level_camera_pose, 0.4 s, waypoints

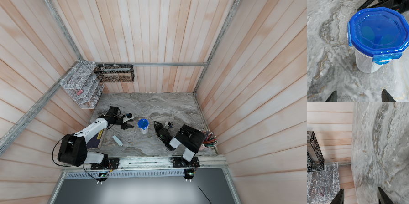R 19 804 412, -41 24 88, 11 97 -22, 42. L -177 758 389, 77 62 16, 19 2 -98, 55. Camera 882, 0 77 64, 100 0 0
R505701353459524588511597478042 L456689347577562516519502402055

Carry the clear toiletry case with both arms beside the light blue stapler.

R503701351458520589502598478042 L457688344578562506509499400054
